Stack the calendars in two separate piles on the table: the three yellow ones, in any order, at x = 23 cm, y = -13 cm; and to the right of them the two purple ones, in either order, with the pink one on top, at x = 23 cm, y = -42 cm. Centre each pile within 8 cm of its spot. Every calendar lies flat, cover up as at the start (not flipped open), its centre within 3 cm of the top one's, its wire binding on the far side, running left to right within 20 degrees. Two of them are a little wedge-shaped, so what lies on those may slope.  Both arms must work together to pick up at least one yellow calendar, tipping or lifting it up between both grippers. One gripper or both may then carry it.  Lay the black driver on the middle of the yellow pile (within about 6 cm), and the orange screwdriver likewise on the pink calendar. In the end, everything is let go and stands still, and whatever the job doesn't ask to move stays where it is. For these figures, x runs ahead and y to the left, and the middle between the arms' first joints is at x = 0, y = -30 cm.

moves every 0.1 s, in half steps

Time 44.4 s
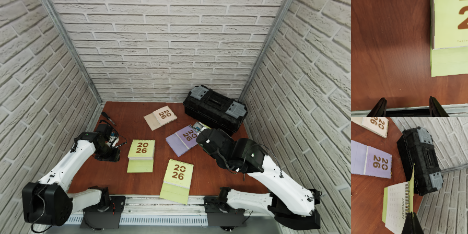C551 R541634334503559580561435545002 L417694331501600508600500495053

R376462465506470498499 L428500500500460500500
R362462458507468496499 L441500499500466500500
R357470452510462496499 L467500499500482500500
R357474452513458497499 L484500500498492501500
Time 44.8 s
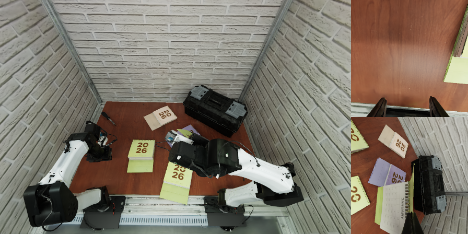C551 R516630327487558580546432557002 L408694331499600508599500513053

R356480454514456498499
R344480456514452498499
R332486454514448498499
R323490453514444498499
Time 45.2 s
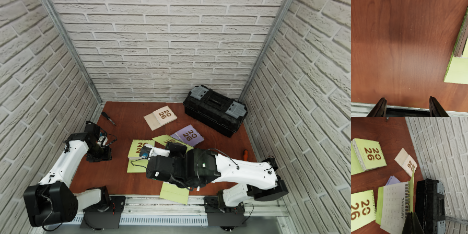C551 R492631319470554578528426562002 L408694331499600508599500513053

R318494450513440502499
R311496445512436505499
R308500445509434508499
R305506445509432508499
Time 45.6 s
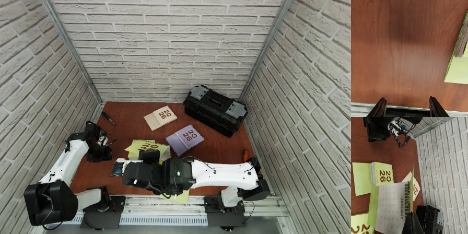C551 R470634314454552572511422562002 L408694331499600507599500513053

R346528473508446509499
R387544501505460512499
R432548538501474513499
R456544568501484513499
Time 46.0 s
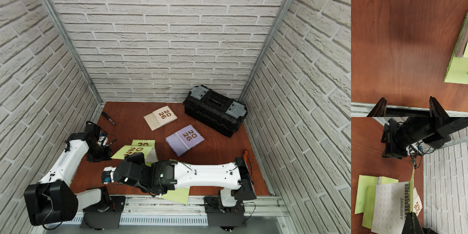C551 R454646316443550565497420560002 L408694331499600507599500513053

R464528593499486514499
R463530594495480515499
R458544598492476515499
R453558605492476515499
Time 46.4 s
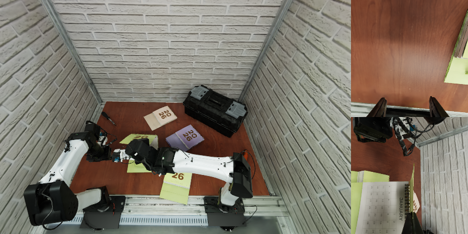C551 R455653334445550567499419559002 L408694331499600507599500513053

R448586599495476515499
R450604592496476514499
R449614558492476515499
R448614532489476518499
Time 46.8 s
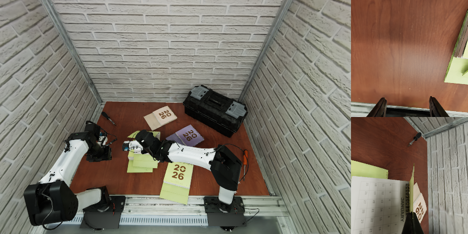C551 R456672354447553566498422562002 L408694331499600507599500513053

R449600505489478521499
R454588496489480521499
R460564490493482519499
R461546489495484518499
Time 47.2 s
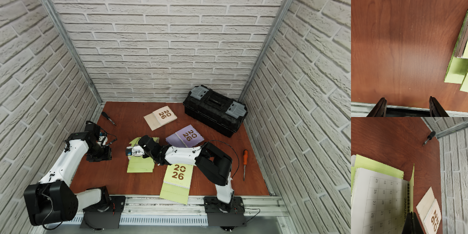C551 R453691355444556561496425566002 L408694331499600507599500513053

R465524488497486518499
R468514488496488517499
R473512487495488512499
R475510487494488511499
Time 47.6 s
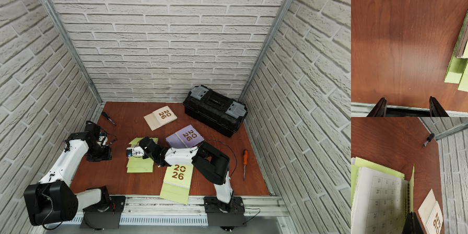C551 R452693356441553561498424565002 L408694331499600507599500513053

R477508486492488509499
R477510486492488509499
R477508486494488508499
R477508486494488508499
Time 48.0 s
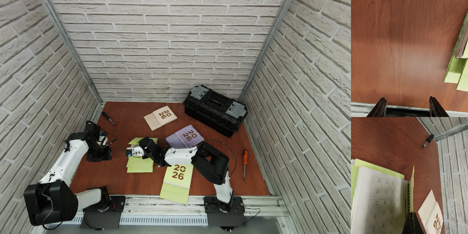C551 R451694356440552561499424565002 L408694331499600507599500513053

R480508486494488508499
R485508486494490505499
R489506488494492502499
R495506491496494501499
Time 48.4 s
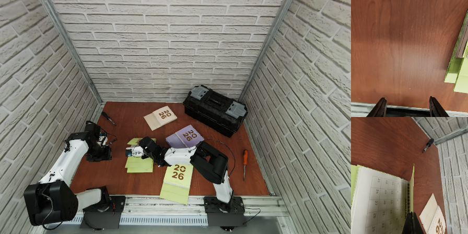C551 R450694355437551558500425566002 L408694331499600507599500513053

R498506491
R499506493
R502508496
R503508497
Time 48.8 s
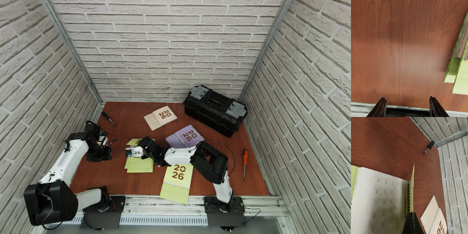C551 R449694355435551557499425567002 L408694331499600507599500513053

R503506497
R503506497
R503506497
R504506499
R503506497
R503506497
R504506499
R504506499
R502506499
R502506499
R503504500
R503504500
R502504499
R502504499500500497514
R503506500500500497507
R502504499500502497517
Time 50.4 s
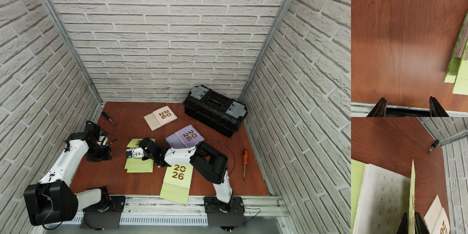C551 R450696354436554555497427568011 L408694331499600507599500513053

R497492505503502503511
R494490490505504506517
R495494473507506508509
R495494440505508509505
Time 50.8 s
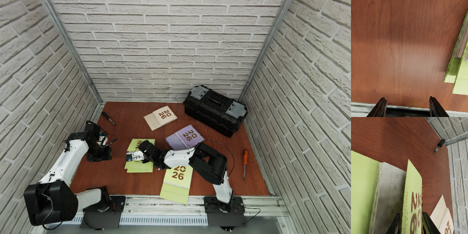C551 R450699350437557554494428569029 L408694331499600507599500513053

R495482425506508510500
R517448429497522518500
R539410442488536526500
R573416450468556533505
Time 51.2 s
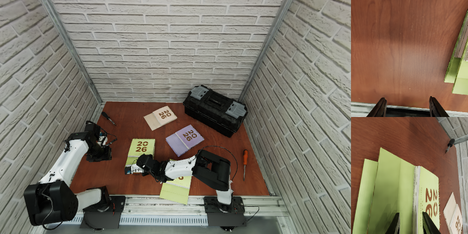C551 R453701333440560553497432573031 L408694331499600507599500513053

R593440458452574537505
R612476461440586534506 L516498497500502497500
R620500461433592532500 L533496495500504494500
R624502463430594532505 L573490489498510489500
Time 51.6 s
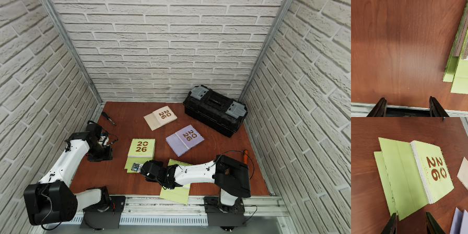C551 R469698324451569553532457585038 L410694331499600506599500511053

R626498464428596534500 L607484483497512481500
R625492467430596535505 L647482477496514474500
R624494466428592534500 L668484473495512470500
R624498468427590535505 L681492469492510467500
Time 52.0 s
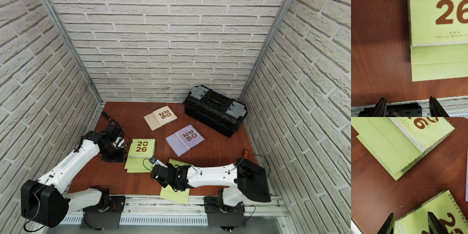C551 R487699318463581545570492571044 L433692328509600504599491494053

R624500471426590533500 L685502471488506465500
R625500476424590532506 L686512478488506465500
R621498474424588532500 L690514483490506464500
R621498474426584531505 L692520486491506463500
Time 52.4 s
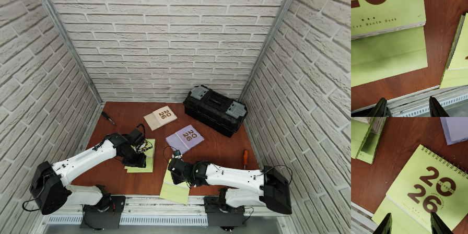C551 R505700315467589531591521537050 L457694322520598496597480484053

R621498474426582531500 L695524489493508461500
R605508474433568527500 L672536493495506464500
R587518475440556523500 L648542496496504469500
R543526476461530516500 L603534503499498474500
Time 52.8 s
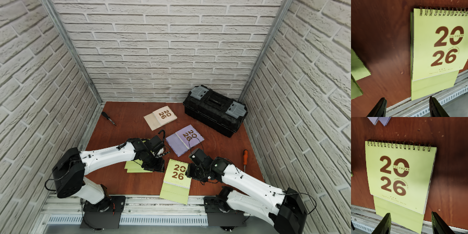C551 R526702314464592513591538483053 L484702319531594489592467478053

R511524482478512511500 L569526506500496482500
R489510491494500508500 L541512507501496486500
R487498503502500509500 L524506503499498490500
R488490511507500508500 L516504497498498491500
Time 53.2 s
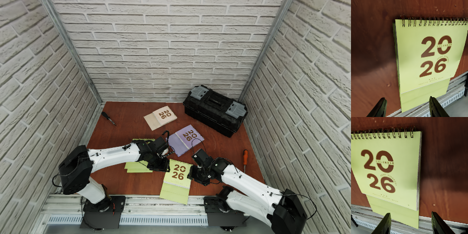C551 R527706310464593506590537477053 L489704320536593491590463479053

R491490514508500506500 L510506494498500494500
R492490512508502506500 L508506493
R492490512508502506500 L506508492
R494490511507502505500 L503508492
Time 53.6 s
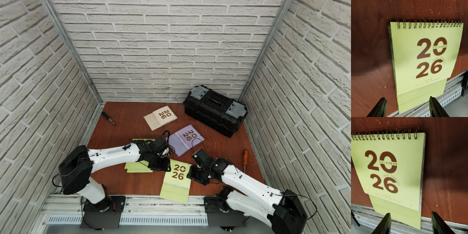C551 R526705311462592507589539477053 L491704320539592491589460479053

R497492508505500503500 L499510493
R500496506 L498508494
R501498504 L497506497
hold
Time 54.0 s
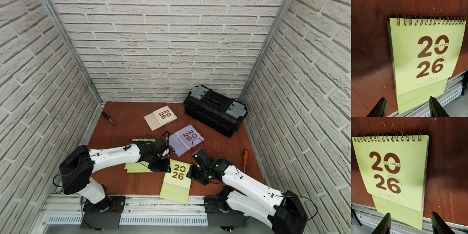C551 R526705312460591508589540478053 L491705319539592490589460479053

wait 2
R496514501 L502516499
R493530504 L503532497498498501500
R490544504 L507546496
R488550505502498499500 L511548498
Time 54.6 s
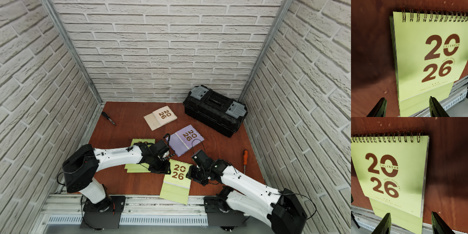C551 R525709312460591508589540478053 L491710318537592489590461480053

R487544506 L515538502503496497500
R485534510 L518528505505496496500
R485520513 L515516508506496495500
R488516511 L514512509505498496500
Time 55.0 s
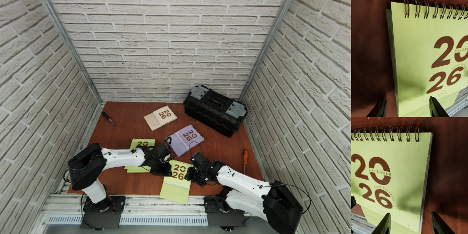C551 R524714312460592508589540480053 L492715317538592489590460481053

R492510507 L509506511
R495508504 L508504509
R497506503 L505500506
R497506503 L508498506
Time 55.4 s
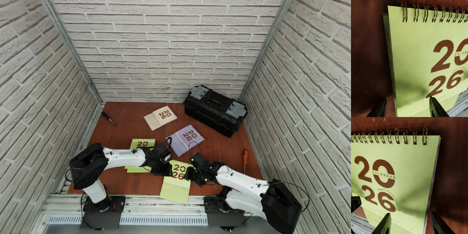C551 R523715313459591509589542481053 L493716318539591489590460481053

R494506502 L511498504
R490506504 L515498502
R484502506 L521498503
R478500508 L527498503
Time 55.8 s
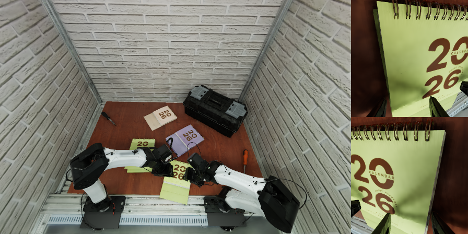C551 R521716312461592507589540481053 L495716317539591489589459481053

R474496512 L528498505
R472496514 L528500505
R475496514 L525500504
R478496514 L524500506
